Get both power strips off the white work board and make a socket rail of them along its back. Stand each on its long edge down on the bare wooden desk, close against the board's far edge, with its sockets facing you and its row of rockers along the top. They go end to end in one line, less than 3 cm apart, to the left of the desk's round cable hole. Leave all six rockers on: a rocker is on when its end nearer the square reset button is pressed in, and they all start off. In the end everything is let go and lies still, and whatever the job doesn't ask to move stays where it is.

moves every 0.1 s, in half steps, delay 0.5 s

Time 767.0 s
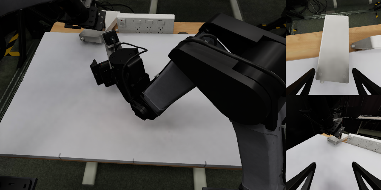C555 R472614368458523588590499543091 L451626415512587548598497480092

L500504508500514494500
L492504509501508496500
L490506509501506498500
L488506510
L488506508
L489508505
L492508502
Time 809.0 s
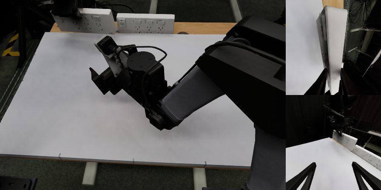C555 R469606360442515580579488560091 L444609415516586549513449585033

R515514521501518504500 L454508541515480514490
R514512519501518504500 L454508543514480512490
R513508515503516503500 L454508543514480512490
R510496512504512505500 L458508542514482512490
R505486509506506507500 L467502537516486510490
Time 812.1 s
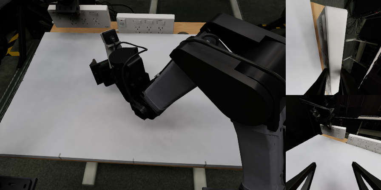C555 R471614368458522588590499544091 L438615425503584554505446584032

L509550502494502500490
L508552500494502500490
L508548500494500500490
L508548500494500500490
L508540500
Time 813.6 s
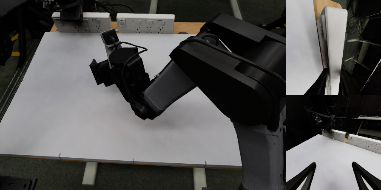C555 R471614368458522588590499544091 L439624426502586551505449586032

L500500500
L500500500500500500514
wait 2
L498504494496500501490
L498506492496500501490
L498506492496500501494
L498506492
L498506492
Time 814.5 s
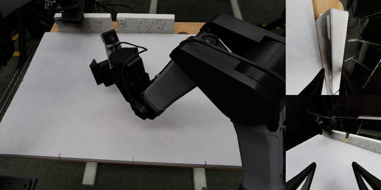C555 R471614368458522588590499544091 L439623427503585553505447585045

L498506492
L499504496498500501500
L498504501500500500500
L499502504504500501513
L498500509506500500513
L499488502506500500523
L498470501506500500517
L498444488506500500515
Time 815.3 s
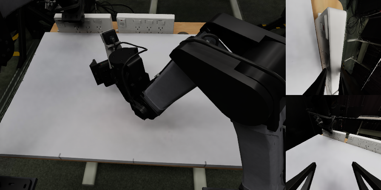C555 R471614368458523588590499544091 L439623427503585553505447585035

L498418480508500500507
L496386466508500500505
L495362456508500500500
L491364428506498500510
L488384403502498501509
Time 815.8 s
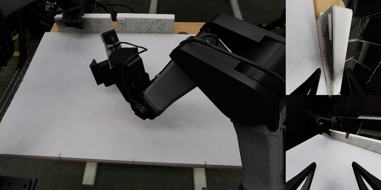C555 R471614368458523588590499544091 L439625426503585552505448585067

L485408396
L487422408
L487440431
L486456446
L487470464
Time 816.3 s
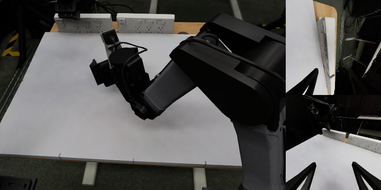C555 R471614368458523588590499544091 L440607418504584555506445583080

L488478474
L488480481
L488478483
L488478483
L488478483
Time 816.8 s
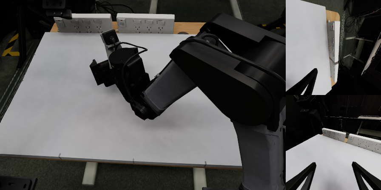C555 R471614368458523588590499544091 L439598406504583555506445583080

L492478486
L493482492
L497494497
hold
L500506500
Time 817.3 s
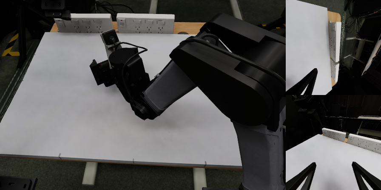C555 R471614368458523588590499544091 L439597405503584554506445584080

L500506500
L501504502
L501504502
hold
hold
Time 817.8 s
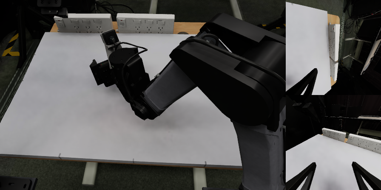C555 R471614368458523588590499544091 L438594404502583556505444583080

hold
hold
hold
hold
hold
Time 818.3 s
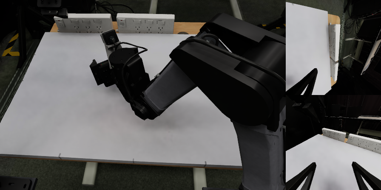C555 R471614368458523588590499544091 L438595404502583555505445583080

hold
hold
hold
hold
hold
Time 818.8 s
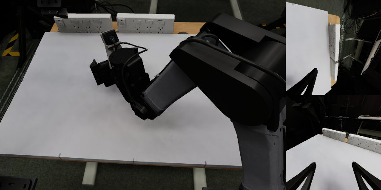C555 R471614368458523588590499544091 L438595404502583555505445583080

done
